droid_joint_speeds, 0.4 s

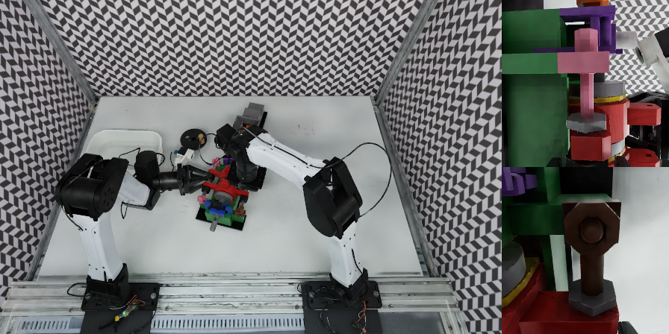R joints 42 117 97 -68 1 57, 297 -39 79, 3 0 -100, -26 -97 -1, 30. L joints -10 118 38 62 72 -70, 332 84 73, 12 -99 -9, -3 -9 100, 31. Camera -119 -39 880, 52 -1 -85, -1 -100 1

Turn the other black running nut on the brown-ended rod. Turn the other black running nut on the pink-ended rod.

[0.00, 0.00, 0.00, 0.00, 0.00, 0.00, 0.72, 0.00, 0.00, 0.00, -0.01, -0.01, 0.01, 0.71]
